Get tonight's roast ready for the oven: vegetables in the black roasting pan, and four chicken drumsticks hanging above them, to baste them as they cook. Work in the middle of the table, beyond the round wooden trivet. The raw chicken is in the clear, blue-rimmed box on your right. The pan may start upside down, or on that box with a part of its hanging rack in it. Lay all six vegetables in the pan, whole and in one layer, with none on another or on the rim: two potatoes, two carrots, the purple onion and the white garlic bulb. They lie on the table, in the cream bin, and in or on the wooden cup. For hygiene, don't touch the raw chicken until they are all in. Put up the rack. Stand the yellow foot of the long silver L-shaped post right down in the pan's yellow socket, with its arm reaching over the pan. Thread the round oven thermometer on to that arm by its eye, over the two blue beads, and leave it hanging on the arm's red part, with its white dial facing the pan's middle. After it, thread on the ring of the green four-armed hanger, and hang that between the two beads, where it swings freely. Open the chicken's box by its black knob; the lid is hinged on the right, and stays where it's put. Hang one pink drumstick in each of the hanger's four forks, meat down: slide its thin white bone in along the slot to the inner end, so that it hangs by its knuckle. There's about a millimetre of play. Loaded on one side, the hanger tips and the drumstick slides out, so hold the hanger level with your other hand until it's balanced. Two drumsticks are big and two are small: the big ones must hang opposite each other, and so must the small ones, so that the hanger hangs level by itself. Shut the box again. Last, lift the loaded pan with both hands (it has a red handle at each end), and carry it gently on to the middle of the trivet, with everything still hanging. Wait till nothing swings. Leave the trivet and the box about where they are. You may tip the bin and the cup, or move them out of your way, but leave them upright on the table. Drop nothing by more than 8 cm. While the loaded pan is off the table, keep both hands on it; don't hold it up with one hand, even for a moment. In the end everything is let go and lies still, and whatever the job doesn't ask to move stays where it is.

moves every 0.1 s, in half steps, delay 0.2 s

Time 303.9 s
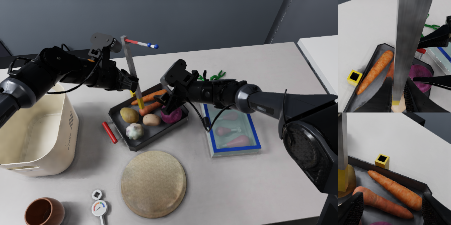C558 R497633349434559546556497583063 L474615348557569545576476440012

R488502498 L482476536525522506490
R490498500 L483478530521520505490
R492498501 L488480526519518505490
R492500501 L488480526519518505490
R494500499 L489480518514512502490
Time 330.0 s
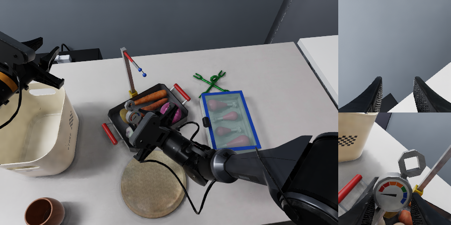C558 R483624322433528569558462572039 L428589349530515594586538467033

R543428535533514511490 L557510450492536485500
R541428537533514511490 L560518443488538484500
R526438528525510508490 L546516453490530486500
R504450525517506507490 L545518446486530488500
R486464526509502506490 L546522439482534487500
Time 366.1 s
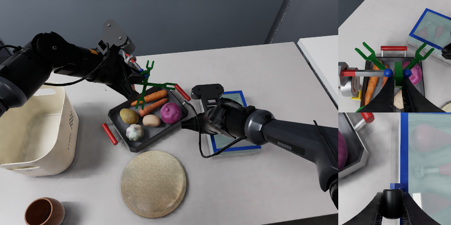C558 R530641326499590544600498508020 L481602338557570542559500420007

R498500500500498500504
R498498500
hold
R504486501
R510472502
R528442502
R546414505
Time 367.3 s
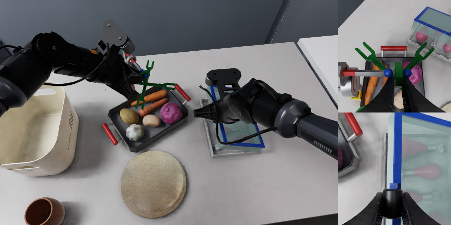C558 R540625327498590543600498509020 L481602338557570542560500420007

R600452506
R585466503
R585478501
R589486502
R583492501
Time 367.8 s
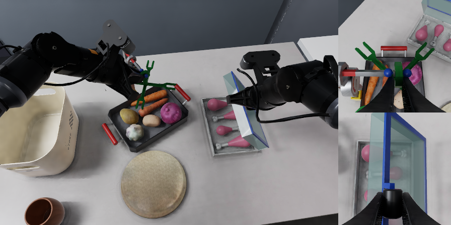C558 R558616330497590544600499509020 L481602338557570542560500420007

R583502501
R585512501
R575514500
R575524500
R575534498
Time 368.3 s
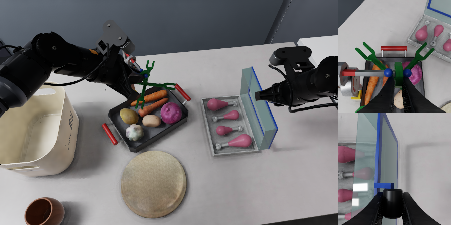C558 R575616331498589545600497509020 L481602338557570542560500420007

R567534499
R559540497
R549542496
R543540495
R533536493
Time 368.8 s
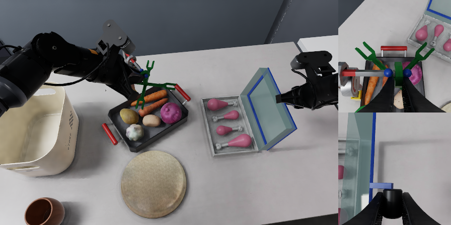C558 R587621333498589545600497509020 L481602338557570542560500420007

R523532494
R517530493
R513526492
R511524492
R509524491
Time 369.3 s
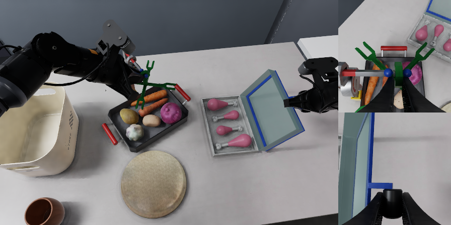C558 R593626333498589545600497509020 L481602338557570542560500420007

R506520491
R506520491
R506520491
R504518490
R500514490
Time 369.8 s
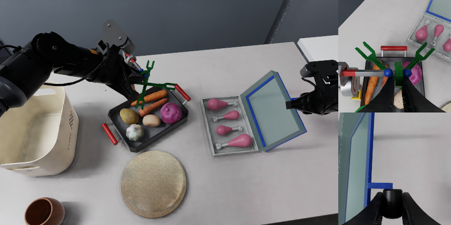C558 R596628334498589545600497509020 L481602338557570542560500420007

R498512489497502504522
R496510489497502504522
R496510489497502504515
R490512486495502505500
R488512486495500505500
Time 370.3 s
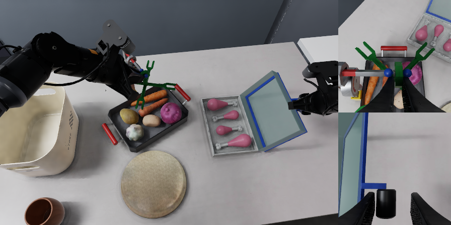C558 R598629334500589546600496509039 L481602338557570543560500420007

R488512488495500505500
R490510488495500505500
R489508490495498503500
R489506490
R491506492
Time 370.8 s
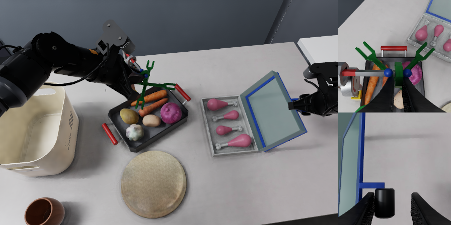C558 R598629334500589547600496507040 L481602338557570543560500420007

R491504494
R493504495
R492502497
R494502497
R496502499
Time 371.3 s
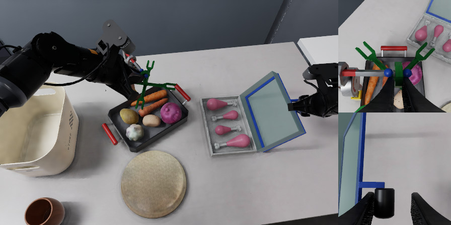C558 R597630333499589545600497508040 L481602338557570543560500420007

hold
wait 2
R501484492
R501470484
R503436468
R511406459503500496500
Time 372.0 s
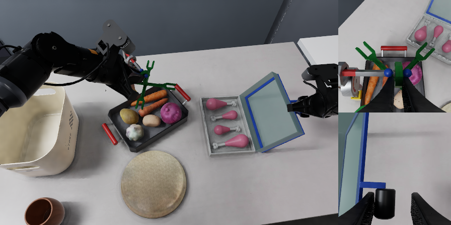C558 R596629331497590543600499510040 L481602338557570543560500420007

R507412467504488490500
R503428480505476485500
R505444497508468477500
R503450505508464473500
R501452506508460473500
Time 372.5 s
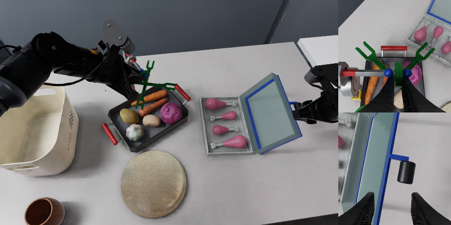C558 R590621321491593535597500524040 L481602338557570543560500420007

R501452508508460473500
R501452508510460475500
R498452510510460475500
R496452510510458475500
R496454510510458475500
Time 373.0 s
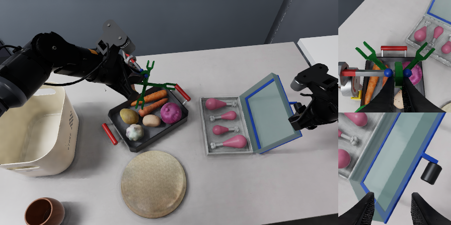C558 R584618318491596528586493551040 L481602338557570543560500420007

R496456510510458475500
R496456512510460475500
R493462519512460478500
R492468525512460478500
R488480535510458477500
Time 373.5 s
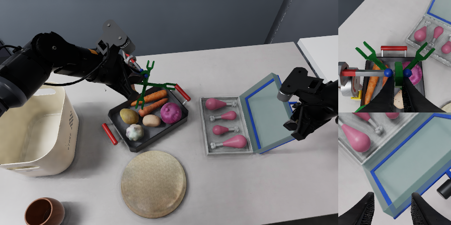C558 R577616314494598521561488578040 L481602338557570543560500420007

R487488542509458479500
R485502554507460479505
R482512562507460481505
R481518568507460481505
R478522571507458481500
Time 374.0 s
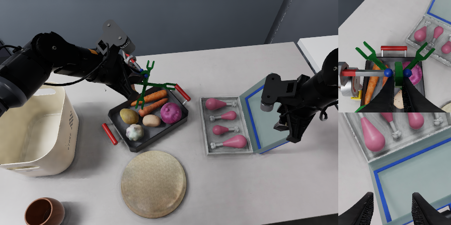C558 R569619316498599514531487594043 L481602338557570543560500420007

R477522577509458481500
R477522581509458483500
R476522583511458483505
R474522583511458483505
R475522581510458485505
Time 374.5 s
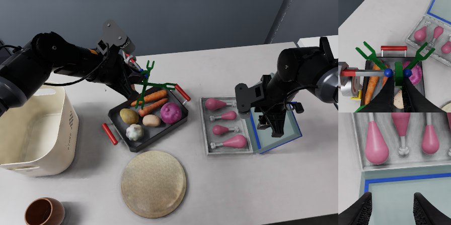C558 R561628323506600506498494600047 L481602338557570543560500420007

R475520579510462487500
R485510570511472492500
R490504565513476492500
R492500564513480494500
R492500562513482494500
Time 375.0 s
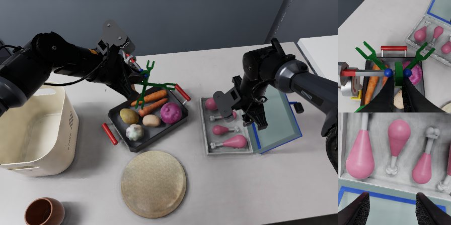C558 R554636330513599504472499596050 L481602338557570543560500420007

R495498556513486496500
R498494550512488498500
R501490547514492500500
R501490547514492500500
R500492549512492498500
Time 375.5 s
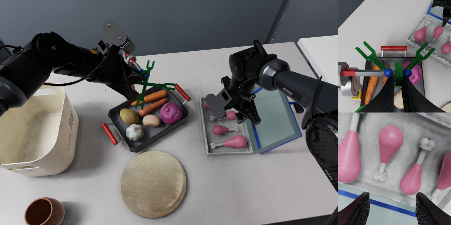C558 R551639333516599505461502592050 L481602338557570543560500420007

R500492551512490498500
R503490547512492498500
R505486541514496500500
R506484539514500502500
R508482540516500503500
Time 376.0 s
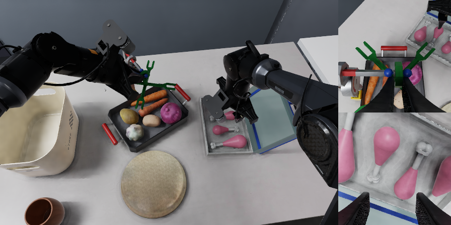C558 R549641335518598504456504590050 L481602338557570543560500420007

R508482540516502503500
R508482540516502503500
R509484534514502502500
R508490526510502502500
R504494515506500501500
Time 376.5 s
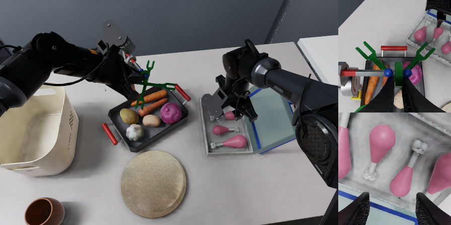C558 R550640338517598508456501590050 L481602338557570543560500420007

R501496506
hold
hold
hold
R502510500500508500500
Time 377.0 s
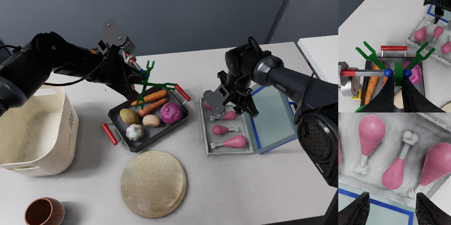C558 R550639339517598510456498590050 L481602338557570543560500420007

R502520502500514500500
R503538505500526500500
R503550505500532498500
R503550505500532498500
R504542503500524498496
R502534502500514500500
R502528502500508500500
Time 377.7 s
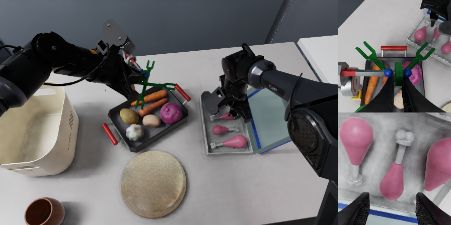C558 R551646340519598508471498596050 L481602338557570543560500420007

R502526500498506500500
R503526496498508500500
R505524497498506500500
R505524497
R505522495
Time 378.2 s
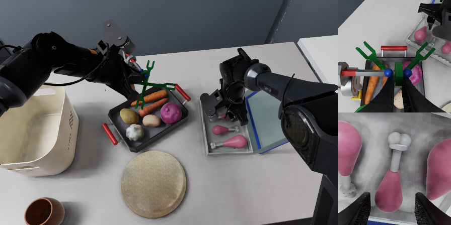C558 R552650341520598507475498597048 L481602338557570543560500420007

R505518493
R504514490
R504512488496502497492
R504512488496502497492
R502508490496502499485
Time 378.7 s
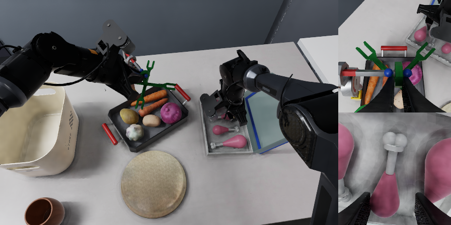C558 R552652342520598508476497597047 L481602338557570543560500420007

R499506496498502500485
R498502498500500500485
R498502498500500500485
R498502498500500500492
R498500498500500500492
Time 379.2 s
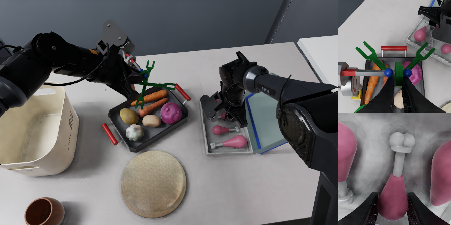C558 R552653341520598507477498597031 L481602338557570543560500420007

R498500498500500500492
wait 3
R500482498
R500464498 L500500500498502500493
R489440502499502508490 L500498500496502499493
R479416507499506518490 L500498500492504497493
R470414524508512528490 L500498502494504497493
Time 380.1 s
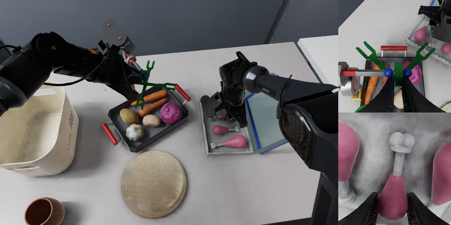C558 R553652340521598505477499597031 L481602338557571542559500419007

R470424534513516532490 L500498502494504497493
R485450556525522522490
R500468575533526511490 L502498502
R509476593544528503490 L504498503
R513478605550528502490 L504498503
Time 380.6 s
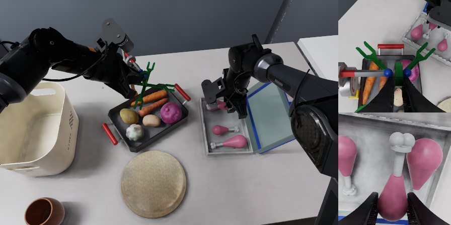C558 R549642344508599509487492599031 L480602338558572538557497418007

R513480607550528502490 L502498502
R511478605550526506490
R506470604551524510490
R499464605553522513490
R491458604554518517490
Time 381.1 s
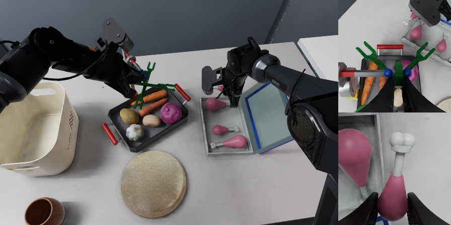C558 R550642360510593535505464593031 L481602338559571538557496418007

R486456601553516521490
R475452595552512527490
R467448590550508530490
R458444584547504534490
R453442580547500536490
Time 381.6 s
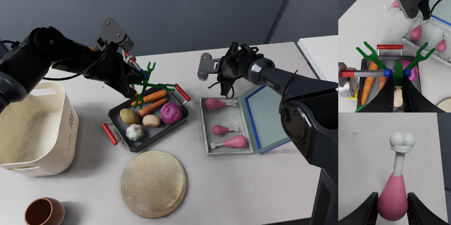C558 R547639377506578562521439576031 L481602338559571538557496418007

R446442568542496539490
R440440561540492543490
R433440550535488544490
R431442541531486548490
R424444530525482549490
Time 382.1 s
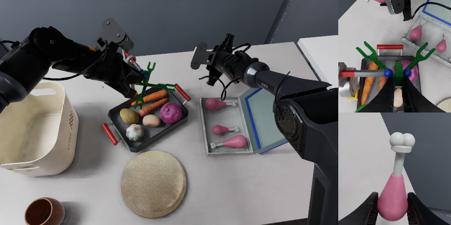C558 R536633388486558580539429558031 L481602338559571538557496418007

R422444520523478548490
R421446510517476547490
R423448502513474547490
R424454492509472546490
R425456486505470545490
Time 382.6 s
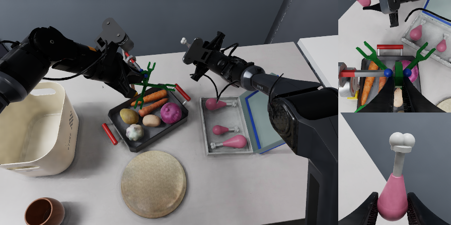C558 R521629390459542581553438558031 L481602338559571538557496418007

R429458478501470545490
R431460473497468544490
R437464466493468541490
R440466460492466539490
R445468455488466537490
